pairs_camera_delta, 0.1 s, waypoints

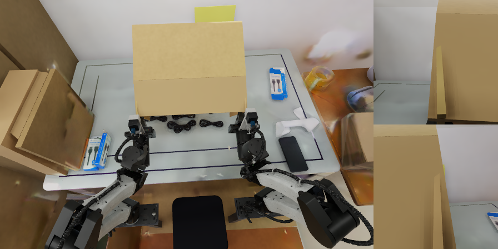R 207 -60 770, -1 -95 32, 100 -1 2, 4. L -174 -38 759, -9 -95 30, 100 -9 1, 4. Camera 895, -2 -48 -88

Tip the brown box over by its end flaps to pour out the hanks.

R: position x=-2 y=-3 z=-6 rotation rx=+1.1 ry=-0.1 rz=-0.4 grip=-4 | L: position x=+1 y=-1 z=-3 rotation rx=+0.6 ry=+0.5 rz=+0.6 grip=-4
